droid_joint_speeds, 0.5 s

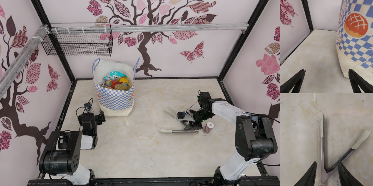R joints 4 98 60 -47 -30 -83, 300 -196 72, 4 50 -86, 100 -2 4, 46. L joints 0 90 20 48 -12 -5, 381 344 97, 91 21 -35, 23 -97 -1, 94. Camera -132 64 881, 64 0 -77, -2 -100 -1

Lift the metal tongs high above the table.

[0.00, 0.00, 0.00, 0.00, 0.00, 0.00, 0.51, 0.00, 0.00, 0.00, 0.00, 0.00, 0.00, 0.00]
